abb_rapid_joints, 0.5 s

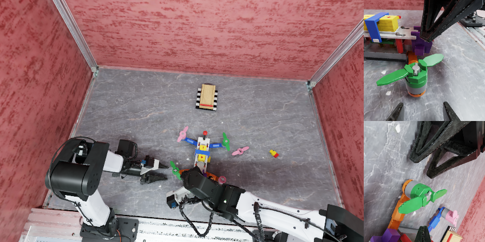R joints 68 91 47 -2 16 -73, 198 50 84, 51 50 -70, 51 48 71, 0. L joints -3 108 26 2 78 77, 207 130 30, -2 -97 -23, -100 1 4, 42. Camera 25 54 827, 47 3 -88, 8 -100 1
T_ROB_R: MoveAbsJ [67.5,91.4,46.9,-2.2,15.9,-72.6], vmax, fine, tool0;
T_ROB_R: g_MoveTo 0.0;
T_ROB_L: MoveAbsJ [-3.3,108.0,26.3,2.2,77.6,77.1], vmax, fine, tool0;
T_ROB_L: g_MoveTo 42.3;

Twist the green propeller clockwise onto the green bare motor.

T_ROB_R: MoveAbsJ [68.2,93.5,45.3,1.8,16.6,-72.3], vmax, fine, tool0;
T_ROB_L: MoveAbsJ [-9.5,111.5,20.5,42.9,73.9,48.4], vmax, fine, tool0;
T_ROB_L: g_MoveTo 42.0;
